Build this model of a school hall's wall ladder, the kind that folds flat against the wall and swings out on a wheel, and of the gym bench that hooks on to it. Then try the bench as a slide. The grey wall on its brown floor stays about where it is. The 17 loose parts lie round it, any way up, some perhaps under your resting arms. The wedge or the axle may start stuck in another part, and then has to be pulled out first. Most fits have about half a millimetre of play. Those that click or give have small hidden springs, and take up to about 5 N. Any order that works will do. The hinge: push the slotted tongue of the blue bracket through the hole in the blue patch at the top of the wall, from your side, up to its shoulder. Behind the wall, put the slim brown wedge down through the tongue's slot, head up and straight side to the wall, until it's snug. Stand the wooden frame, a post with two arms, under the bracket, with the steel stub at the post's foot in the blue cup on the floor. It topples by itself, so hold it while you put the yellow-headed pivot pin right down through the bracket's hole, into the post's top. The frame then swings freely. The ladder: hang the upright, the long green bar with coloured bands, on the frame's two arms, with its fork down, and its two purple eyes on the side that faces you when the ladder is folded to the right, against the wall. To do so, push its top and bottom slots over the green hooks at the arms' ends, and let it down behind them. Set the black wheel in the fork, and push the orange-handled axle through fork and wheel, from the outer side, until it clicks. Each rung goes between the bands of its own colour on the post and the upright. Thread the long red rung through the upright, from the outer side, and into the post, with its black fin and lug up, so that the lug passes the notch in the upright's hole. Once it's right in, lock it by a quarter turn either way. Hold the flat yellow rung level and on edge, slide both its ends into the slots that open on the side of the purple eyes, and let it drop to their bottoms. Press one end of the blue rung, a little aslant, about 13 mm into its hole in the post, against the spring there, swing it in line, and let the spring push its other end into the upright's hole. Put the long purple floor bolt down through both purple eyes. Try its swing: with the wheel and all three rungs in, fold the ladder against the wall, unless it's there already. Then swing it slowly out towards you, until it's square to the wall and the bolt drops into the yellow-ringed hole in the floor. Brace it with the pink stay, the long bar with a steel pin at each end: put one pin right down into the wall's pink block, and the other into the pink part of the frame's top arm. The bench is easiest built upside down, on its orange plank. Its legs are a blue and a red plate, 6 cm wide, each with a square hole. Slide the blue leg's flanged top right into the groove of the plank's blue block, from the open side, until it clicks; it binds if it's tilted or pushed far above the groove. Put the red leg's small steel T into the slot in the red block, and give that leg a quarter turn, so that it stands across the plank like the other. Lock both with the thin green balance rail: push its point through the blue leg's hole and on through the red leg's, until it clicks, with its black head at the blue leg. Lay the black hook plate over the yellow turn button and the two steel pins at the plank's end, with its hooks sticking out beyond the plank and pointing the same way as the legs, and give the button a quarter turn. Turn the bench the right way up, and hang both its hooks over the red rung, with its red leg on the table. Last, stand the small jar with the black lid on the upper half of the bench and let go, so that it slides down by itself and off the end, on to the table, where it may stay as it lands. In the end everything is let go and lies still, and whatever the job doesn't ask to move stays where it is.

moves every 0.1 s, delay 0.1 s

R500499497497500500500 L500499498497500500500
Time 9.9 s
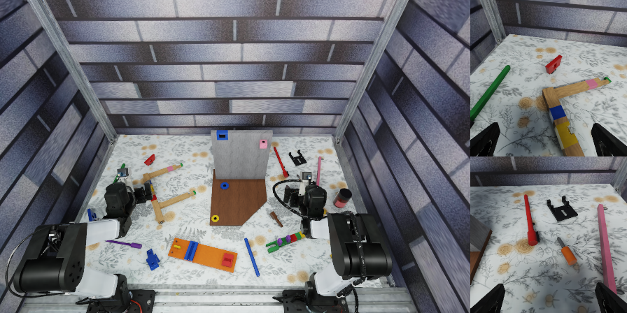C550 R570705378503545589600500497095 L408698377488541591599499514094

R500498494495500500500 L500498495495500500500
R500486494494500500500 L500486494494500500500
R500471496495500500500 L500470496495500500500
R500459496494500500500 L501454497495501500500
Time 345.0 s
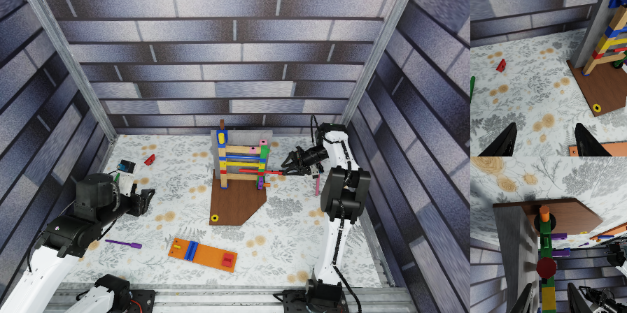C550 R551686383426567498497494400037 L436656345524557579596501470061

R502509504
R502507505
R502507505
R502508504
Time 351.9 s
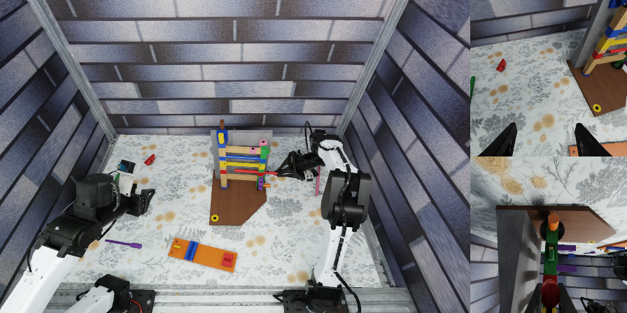C550 R547690383428568509494507400018 L436656345524557579596501470061

R496496498502499497490
R496496497502499497490
R496496498502499498490
R496497498
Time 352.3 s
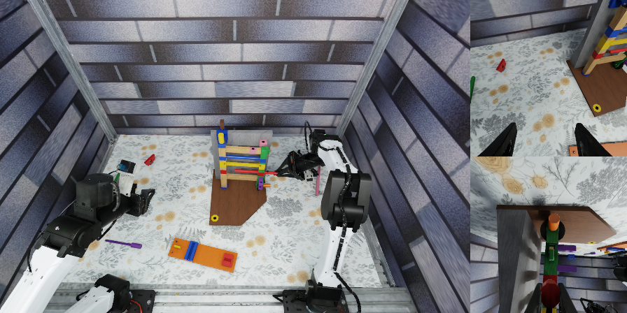C550 R547690383428569510495508400018 L436656345524557579596501470061

R497497498
R497497498
R497497498
R497497498
R497497498
R497497498
R498497498
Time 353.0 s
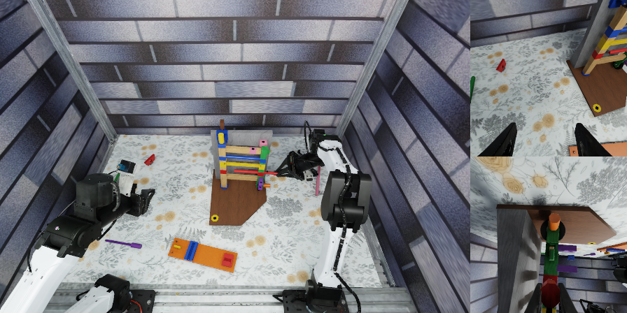C550 R547690383429570510495509401018 L436656345524557579596501470061

R498498499
R498498499
R499498499
R499498499
R499498500
R499495501502501501490
R500492501503503501490
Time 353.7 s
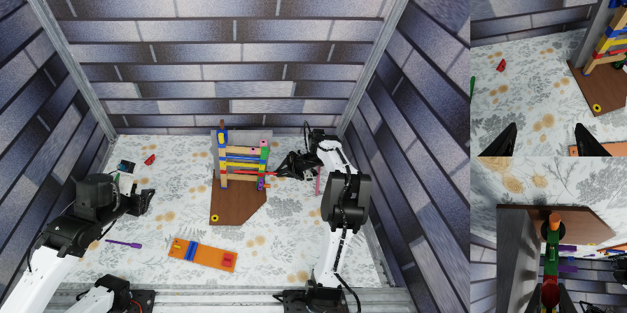C550 R546689383430570510495509401018 L436656345524557579596501470061

R500489502504504502490
R500489504504504502490
R499489505504503502490
R499490506504502502490
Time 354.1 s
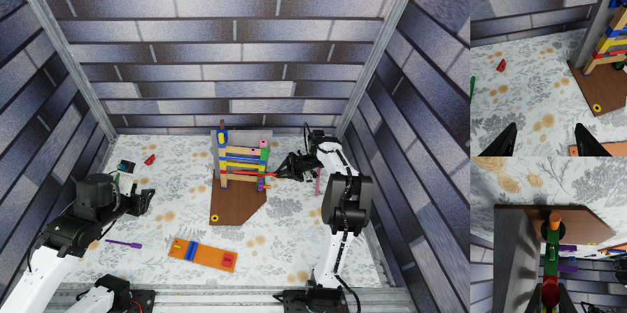C550 R545689381430571512493509401018 L436656345524557579596501470061

R498490506504502503490
R498490505504502503490
R497490505503501503490
R497490504503501502490
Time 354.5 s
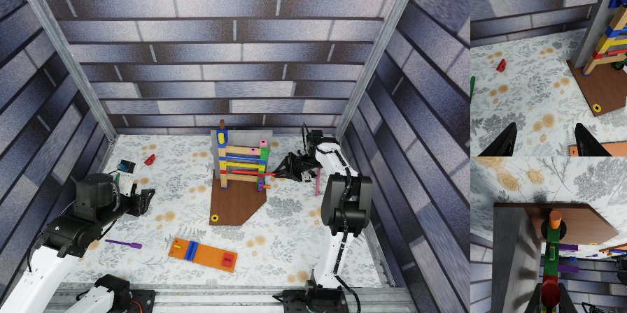C550 R544689381430571512492510401018 L436656345524557579596501470061

R496490505503501502490
R496491505503501502490
R496491505503501502490
R496491504503501502490
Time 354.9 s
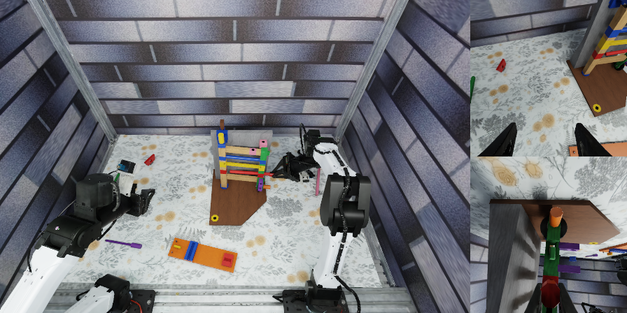C550 R542689382430571512493509401018 L436656345524557579596501470061

R496491504503501502490
R496492504502501502490
R496492504502501502490
R496492504502501502490
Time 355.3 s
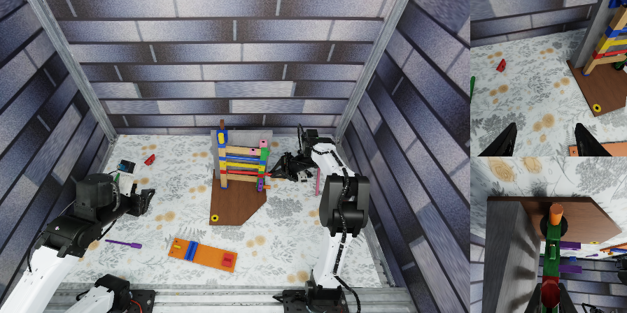C550 R540689382430571512493509401018 L436656345524557579596501470061

R496492503502501502490
R496492503502501502490
R496492503502501502490
R496493503502501502490
